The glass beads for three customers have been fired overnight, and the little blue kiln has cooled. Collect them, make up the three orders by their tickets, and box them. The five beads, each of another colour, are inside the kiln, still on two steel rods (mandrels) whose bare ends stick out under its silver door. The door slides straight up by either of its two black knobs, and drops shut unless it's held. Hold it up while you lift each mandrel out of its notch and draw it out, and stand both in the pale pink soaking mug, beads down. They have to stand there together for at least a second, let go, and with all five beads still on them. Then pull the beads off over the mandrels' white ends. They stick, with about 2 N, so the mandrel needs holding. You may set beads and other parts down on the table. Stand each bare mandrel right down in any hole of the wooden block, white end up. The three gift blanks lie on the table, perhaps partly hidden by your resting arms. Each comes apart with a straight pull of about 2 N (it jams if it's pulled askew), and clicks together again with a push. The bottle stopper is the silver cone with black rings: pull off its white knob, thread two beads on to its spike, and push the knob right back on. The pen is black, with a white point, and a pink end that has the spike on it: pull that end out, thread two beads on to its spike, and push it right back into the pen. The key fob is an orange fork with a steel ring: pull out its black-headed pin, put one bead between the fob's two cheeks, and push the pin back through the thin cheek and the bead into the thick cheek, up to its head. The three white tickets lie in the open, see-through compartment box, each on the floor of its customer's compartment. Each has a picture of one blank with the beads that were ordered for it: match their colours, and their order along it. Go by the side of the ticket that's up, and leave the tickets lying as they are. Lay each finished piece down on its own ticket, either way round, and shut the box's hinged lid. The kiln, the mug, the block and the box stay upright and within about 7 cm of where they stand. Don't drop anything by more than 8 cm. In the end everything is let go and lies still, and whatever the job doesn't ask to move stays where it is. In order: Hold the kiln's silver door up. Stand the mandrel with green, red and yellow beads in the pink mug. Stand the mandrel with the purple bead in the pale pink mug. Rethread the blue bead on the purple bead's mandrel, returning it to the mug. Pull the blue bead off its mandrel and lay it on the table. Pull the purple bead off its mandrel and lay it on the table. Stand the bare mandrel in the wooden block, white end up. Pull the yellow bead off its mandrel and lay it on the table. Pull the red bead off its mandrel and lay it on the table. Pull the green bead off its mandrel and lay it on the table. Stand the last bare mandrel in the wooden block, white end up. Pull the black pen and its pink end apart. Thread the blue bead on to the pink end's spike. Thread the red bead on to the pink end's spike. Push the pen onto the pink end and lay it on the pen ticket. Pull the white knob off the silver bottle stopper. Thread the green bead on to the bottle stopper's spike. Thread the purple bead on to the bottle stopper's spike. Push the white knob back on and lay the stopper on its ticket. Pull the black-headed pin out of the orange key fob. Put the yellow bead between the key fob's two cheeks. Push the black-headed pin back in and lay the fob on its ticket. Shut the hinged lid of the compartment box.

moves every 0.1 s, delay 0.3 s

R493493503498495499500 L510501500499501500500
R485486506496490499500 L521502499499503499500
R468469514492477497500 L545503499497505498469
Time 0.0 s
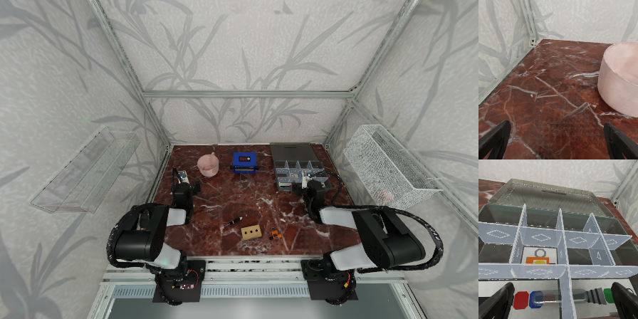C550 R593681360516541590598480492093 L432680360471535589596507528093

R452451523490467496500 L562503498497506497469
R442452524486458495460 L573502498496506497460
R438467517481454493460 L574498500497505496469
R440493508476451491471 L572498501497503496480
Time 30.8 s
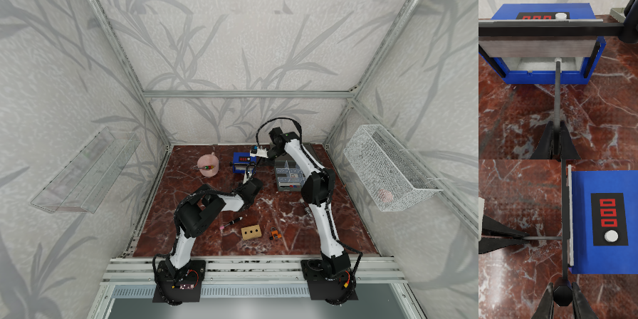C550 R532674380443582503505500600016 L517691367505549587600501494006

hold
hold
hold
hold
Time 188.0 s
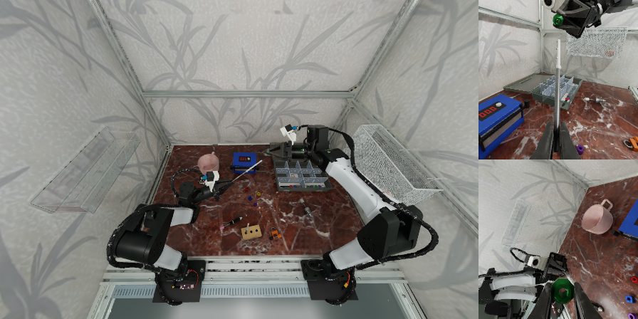C550 R535621358407526526535584541020 L498649340592492538538496408006

L499497501
hold
L500502501
L500502501
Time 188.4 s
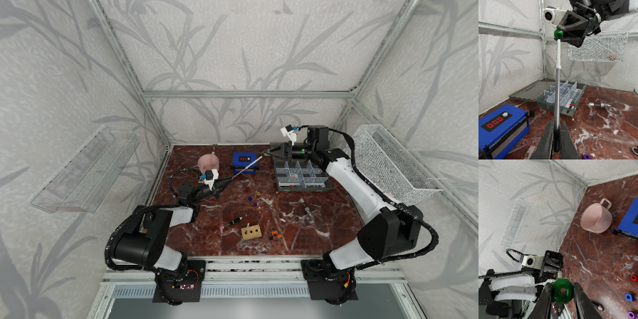C550 R535621358407526526535584541020 L498645341591488539539501408006

L500502501
L500502501
L500502501
L500502501
L500503500
L500502500
L500502500
L500503500
L500503500
L500503500
L500502500
L500502500
R504508500 L500502500
R509516500501499499490 L500502500
R514539498502499496490
R517561495503499493490
R501576489505499487490
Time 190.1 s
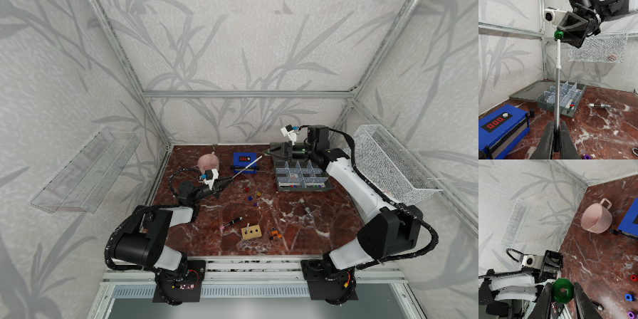C550 R536621359407526526535584542020 L498645341591488539539501408006

R486576486509498482490
R469571486515499476490
R459569487518499472490
R456570490519501468490
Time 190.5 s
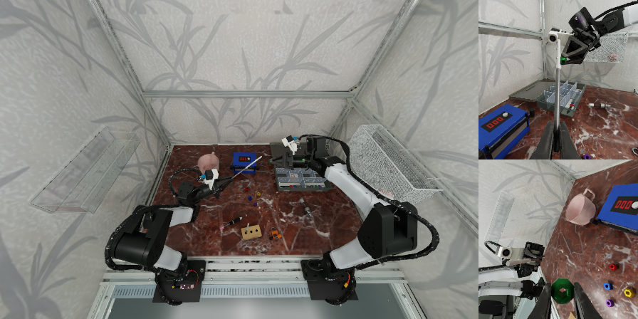C550 R539642356410535525543580542020 L498645341591489539539500408006

R458570495520504466490
R460572498521506463490
R463573498522507461490
R468571500522508461490
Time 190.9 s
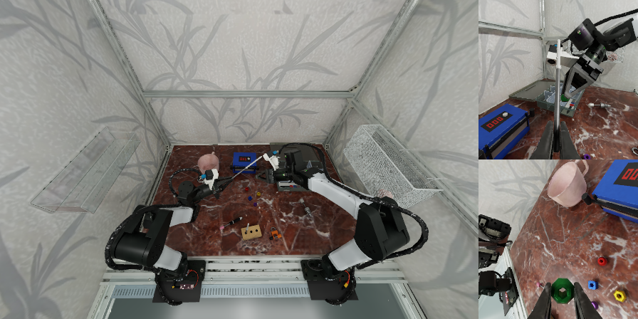C550 R522661349420554525558559557020 L498645341591489539539500408006

R472565503523508461490
R484548511521508471490
R493534516518508480490
R504523516513508489490
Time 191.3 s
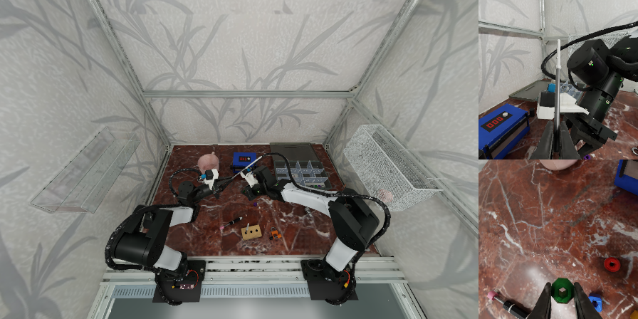C550 R504689341448578535572519566020 L498645341591489539539500408006

R507516517510508495490
R504510512507505498490
R503509508505504499490
R505509504504503499490
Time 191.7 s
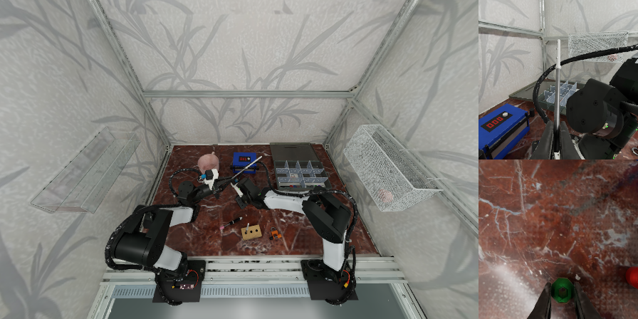C550 R503698343459580543575504565020 L498645341591489539539500408006

R506508502503503498490
R507507501502503498490
R507507500502503498490
R507507500501503497490
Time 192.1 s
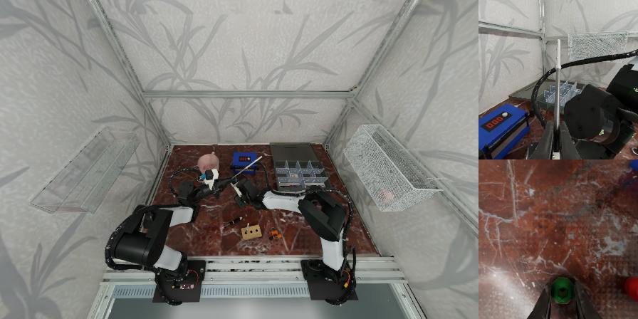C550 R502698345458578546576503565020 L498645341591489539539500408006

R508508500501503497490
R507508499501503497490
R506506499
R505506499
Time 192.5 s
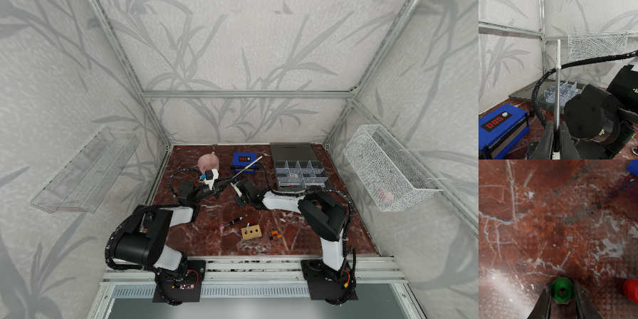C550 R503698345458578547576502564020 L498645341591489539539500408006

R505505498
R504505497
R504505497
R503505496
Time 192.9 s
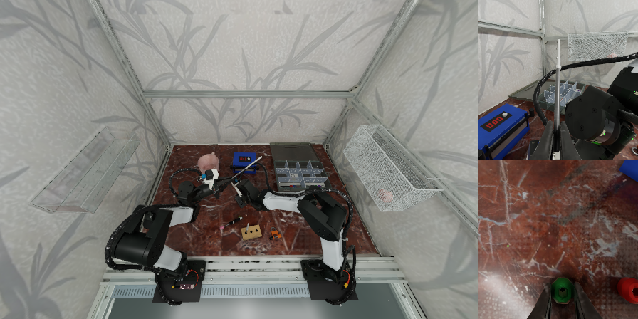C550 R503698346459577549577500563020 L498645341591489539539500408006

R503505496
R503505497
R503505497
R503505497
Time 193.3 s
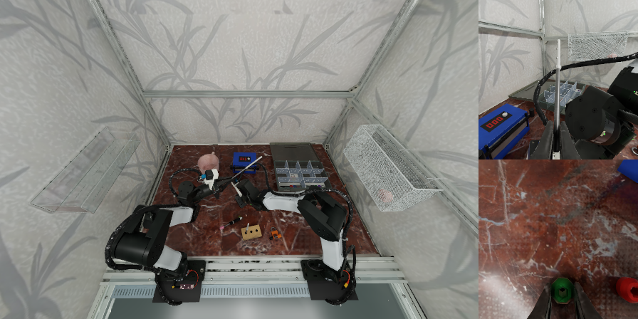C550 R503698346460577550578500563020 L498645341591489539539500408006

R503505497
R503505497
R503505497
R502503497498500499514
R502502498
R501500498498500499523
R498497499499499500512
R497483498498498500506
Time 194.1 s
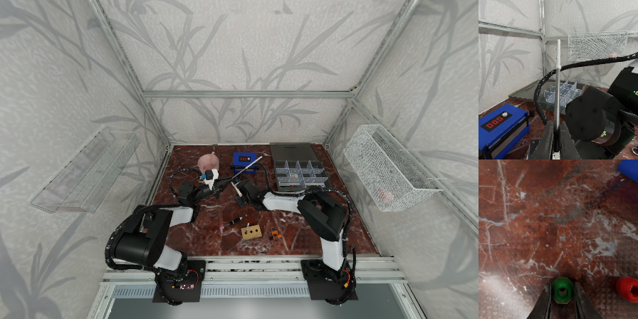C550 R504699346462577550579499561035 L498645341591489539539500408006

R496470497498497500500
R495462497499497501500
R494455499500497503500
R500443504500497512500
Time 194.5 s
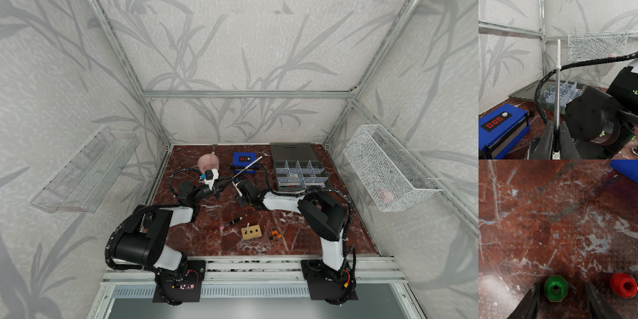C550 R505699346464579549579498561043 L498645341591489539539500408006

R505431509500497522500
R520418512498497535528
R536415513495497544528
R538412510495495549518
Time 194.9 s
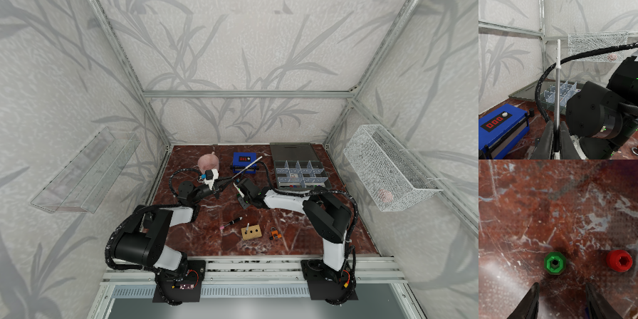C550 R510695342465584541578503562043 L498645341591489539539500408006

R531407508497491553500
R518397506500487552500
R511390504503485550500
R504383502506484545500
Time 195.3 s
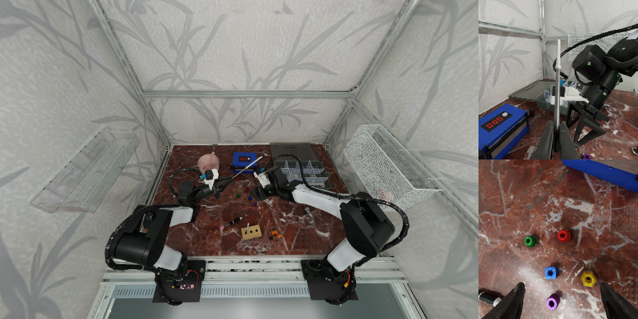C550 R533678347437570535575543550073 L498645341591489539539500408006

R501376501508483540500
R497370503511484535500
R497370501511485531500
R491393496510486525500
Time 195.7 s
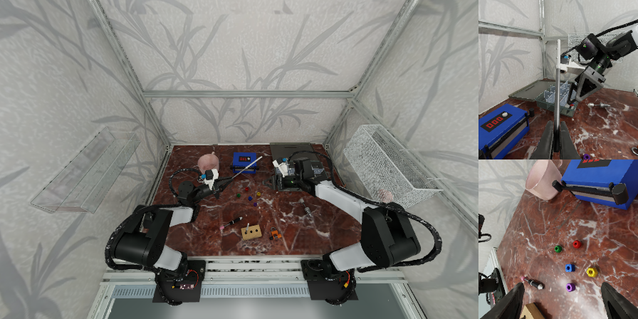C550 R539659349416546529555569548073 L498645341591489539539500408006

R485414493509488520500
R475446492509490514500
R466466494511493511500
R461477496513494508500
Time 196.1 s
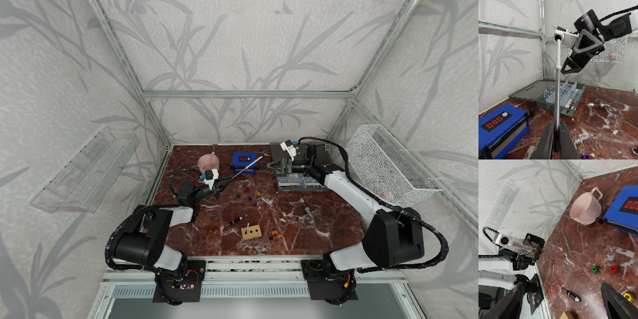C550 R538635352406525523534579551073 L498645341591489539539500408006

R462487499513497507500
R467486504513499506500
R470481506514500506500
R480473506515501506489
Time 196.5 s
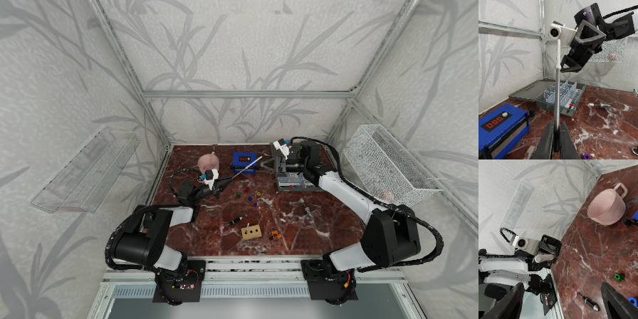C550 R527635349404521516526582551073 L498645341591489539539500408006

R489469505515501506489
R496467505515501506482
R497468504515500506488
R497469502514499505482
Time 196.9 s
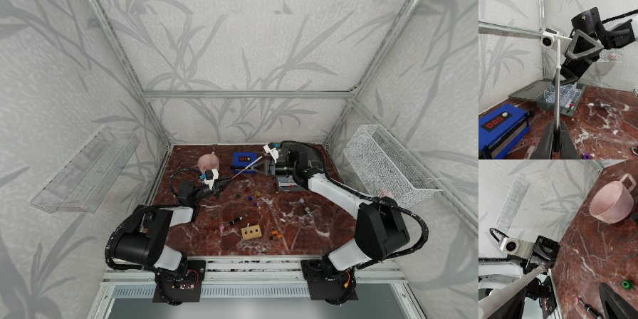C550 R519639350404521517527582550063 L498645341591489539539500408006

R497470501514498505488
R497472501513498505481
R498473501512499504487
R498476501511499504465
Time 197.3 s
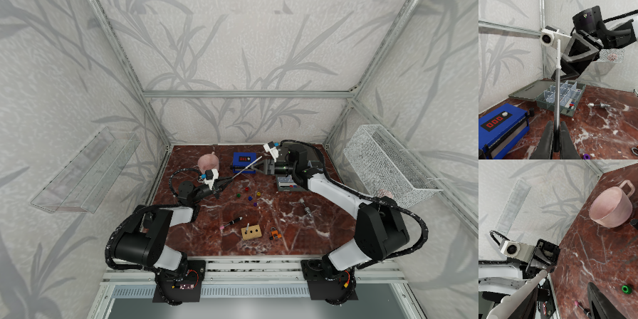C550 R519638351404520518526581552041 L498645341591489539540500408006

R498479500509499503472
R499483500507500502489 L501500498
R500490499503500501500
R500492499
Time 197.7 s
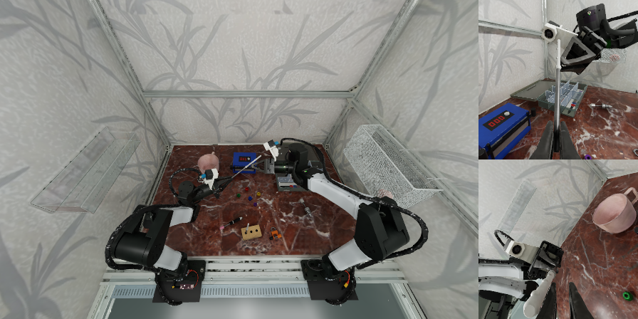C550 R519634351403516519524578558000 L498645342591488539540500408006

R500494499 L501503500
R500495499 L501503500
R500495499 L500504500
R500496499 L500504501
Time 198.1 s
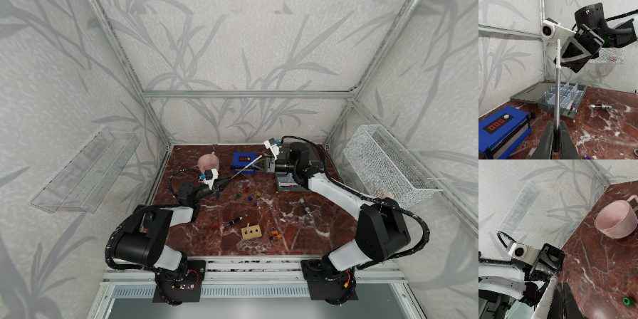C550 R519632351403515519523577559000 L498644341591487539540502408006

R499496499 L500504500
R499496499 L501504500
R499497499 L500503500
R499497499 L500504501
R499497499 L500504501
R500497499 L500504500
R500497499 L500504500
R500497499 L500504500
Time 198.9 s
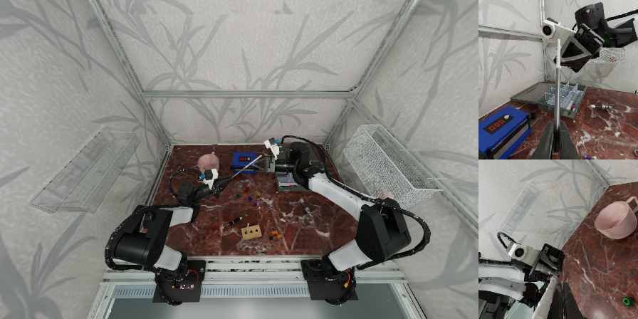C550 R519632351403515520524577559000 L498644341591487539540502408006

R499497499 L500503500
R499497499 L500503500
R500497499 L500503500
R500497499 L501503500
R500497499 L501503500
R499498499 L500503500
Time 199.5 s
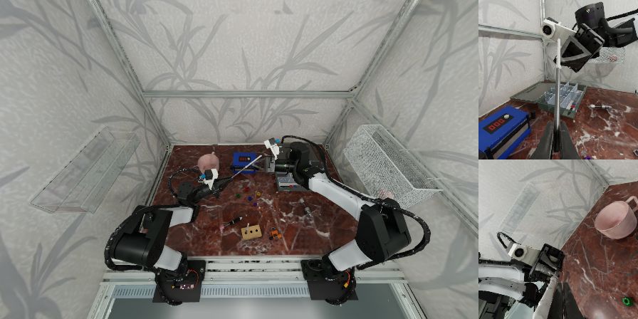C550 R519632351403515520524577559000 L498644341591488539540501408006

R499498499 L500502501
hold
hold
R509498499
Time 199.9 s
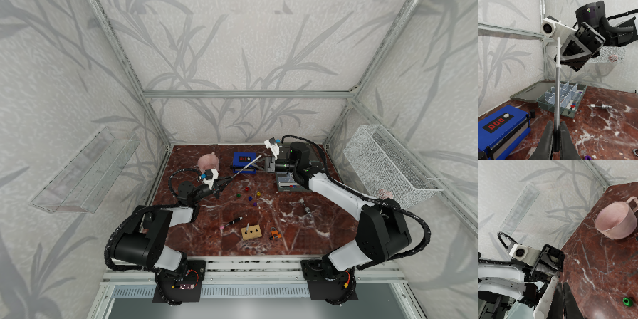C550 R519632351403515520524577559000 L498644341591488540540501408006

R517498498
R518499498
R519502496500498500514
R518510496498498499506 L499499502
R515515495496498498500 L498497502
R515516494495497497504 L498496503502497499495
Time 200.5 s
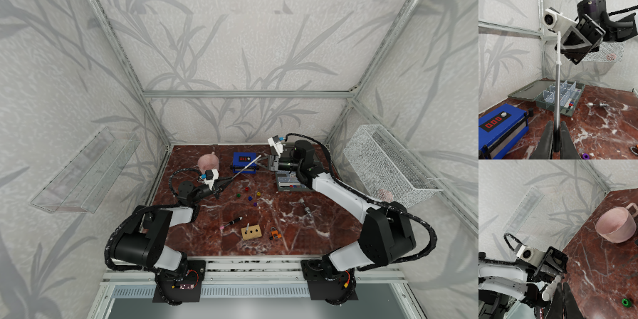C550 R524626351403512522523575562005 L499646340592490537537500407006

R515518494493498497509 L498494503502497499495
R513519494492497497516 L498495503502497499495
R511518494492497497511 L498495503502497499495
R509525500490500496520 L499490500505499499495
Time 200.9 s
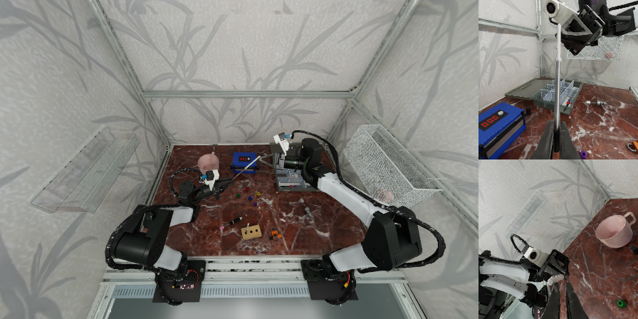C550 R527624351403510522523573565010 L499646340593490536537500407006

R508534505487502495515 L500487498507500498495
R508540508484503494523 L500487497507501499495
R508541509484503494515 L500488497506501499495
R507541509484504494508 L500490498505501499495
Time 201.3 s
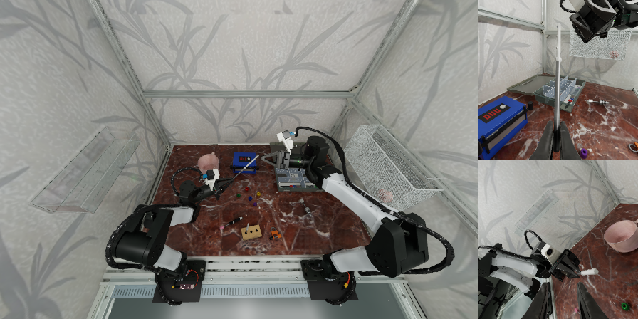C550 R528617347402506517517568571034 L498648342591492540540496408006

R507540510485504494500 L501492497504501499495
R507540510485504494500 L500493498503501499495
R507540510485504494500 L501496498
R505538509485504495500 L500498499
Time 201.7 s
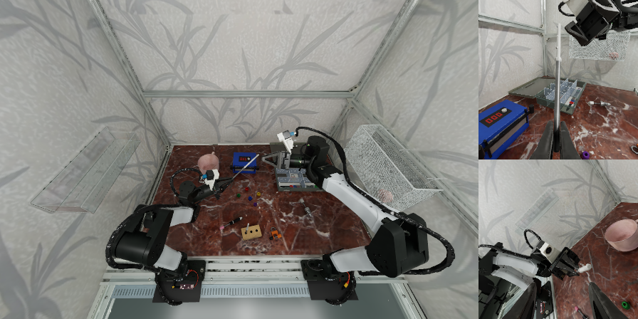C550 R528618347402507517517569570049 L498646341591489540540500408006

R503535507486503495500 L501499499
R501531505488502496500
R501521503492501497500
R501510501497501499500
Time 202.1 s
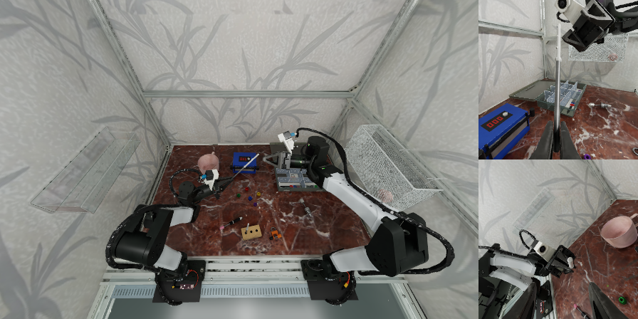C550 R529622348402510518520573566049 L498645341591489539539500408006

hold
R500498499
R500495499
R500495499
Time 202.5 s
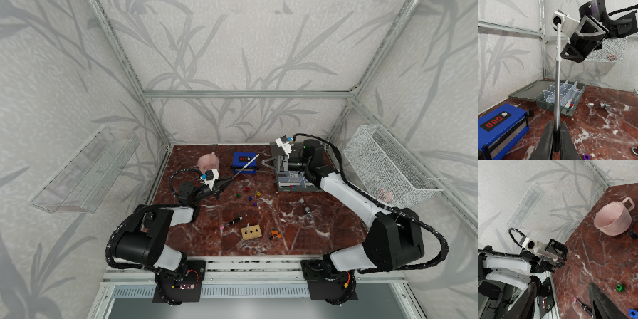C550 R530628349403515518523577559049 L498646341591489539539500408006

R500495499
R500495499
R500496499
R500496499
R500497499
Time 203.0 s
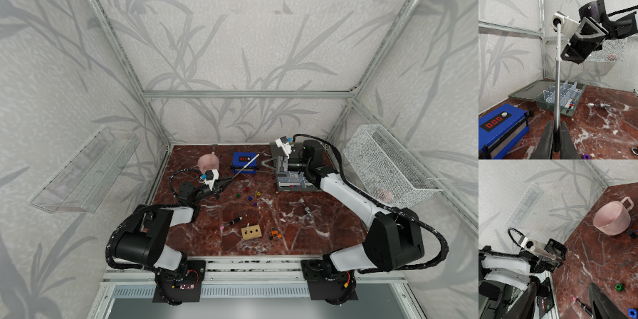C550 R530628349403514519523577560049 L498645341591489539539500408006

R500498499
R500498499
R500498498
R500498499
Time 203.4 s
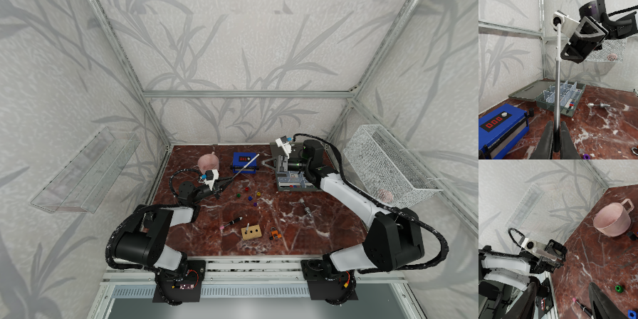C550 R530628349403514519523576561049 L498645341591489539539500408006

R500499499
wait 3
R497496497501499495500
R494492495504499490500
R493489494506499487500
R491488494507500486500
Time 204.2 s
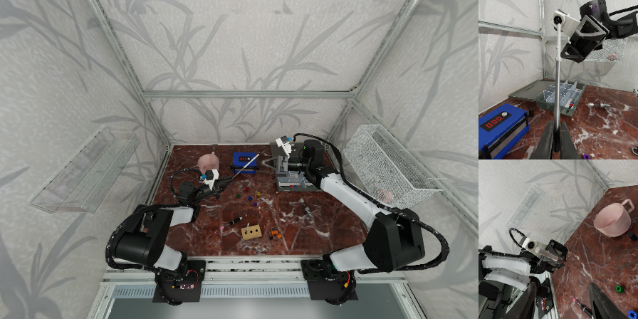C550 R530628349403514519523577560049 L499645341591489539539500408006

R492496494505500488500
R493502496503501489500
R494505499501501492500
R493504501501501495500
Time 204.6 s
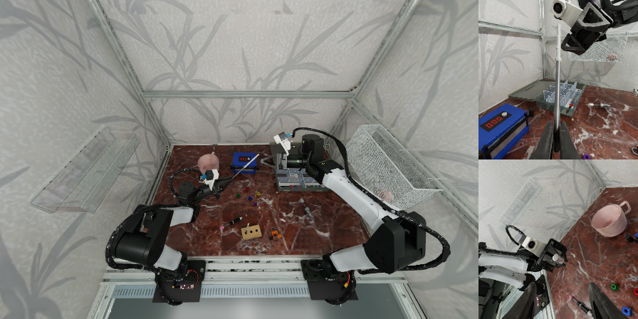C550 R527623348405523519530570565049 L499645341591489539539500408006

R491503503501500497500
R489503504
R486503505
R483504507
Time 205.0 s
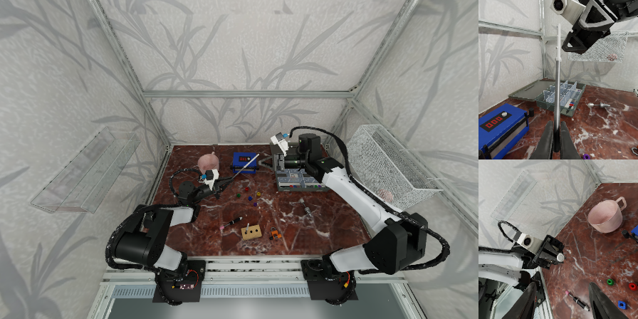C550 R526624347406528520534568565049 L499645341591489539539500408006

R482505510
R483504511
R485502511
R489499509
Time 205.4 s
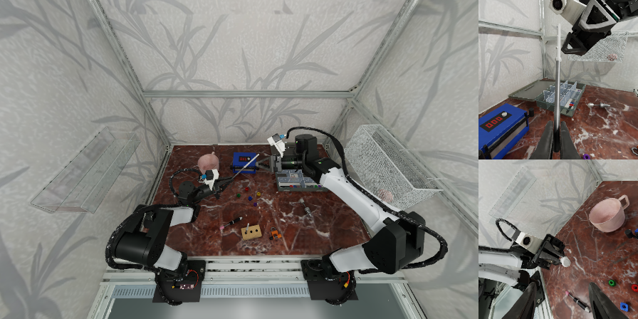C550 R522626346406529518534568565049 L499645341591489539539500408006

R489499509
R488499509
R486500509
R485501509
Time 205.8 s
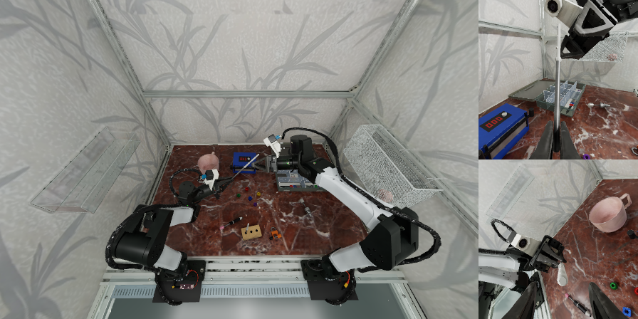C550 R520627347406529519534568565049 L499645341591489539539500408006

R489500509502501500495
R492499509502501500495
R494498508
R494499507
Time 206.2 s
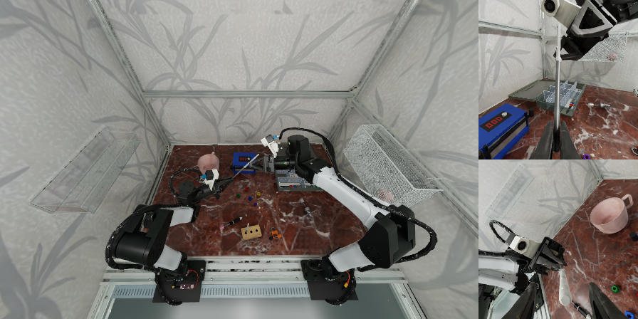C550 R517628347406530519534568565048 L499645341591489539539500408006

R494499507
R494499507
R495499505501500500494
R497500503500500500494
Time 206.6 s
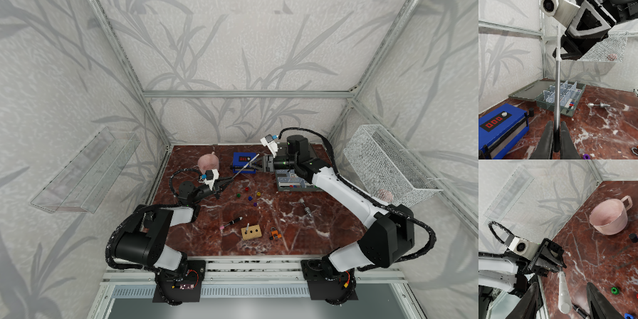C550 R517628348406529520535567566045 L499645341591489539539500408006

hold
hold
hold
hold
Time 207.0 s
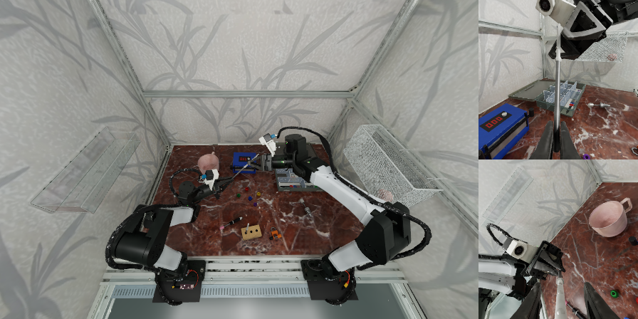C550 R516628349406529520535567566040 L499645341591489539539500408006

R500500500500500500494
R500500500500500500494
hold
hold
hold
